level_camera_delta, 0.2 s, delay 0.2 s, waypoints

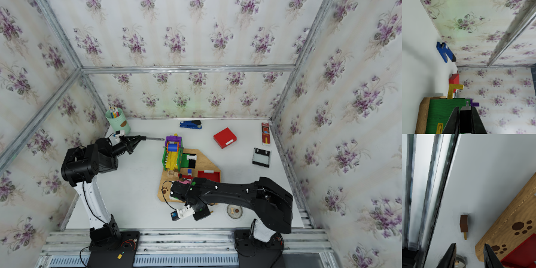R -7 809 232, 3 100 3, -37 -2 93, 31. L -346 757 604, 75 2 66, 1 -100 2, 14. Camera 887, 0 77 64, 100 0 0

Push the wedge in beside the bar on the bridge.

R513511497500497495501 L498502497501499499486
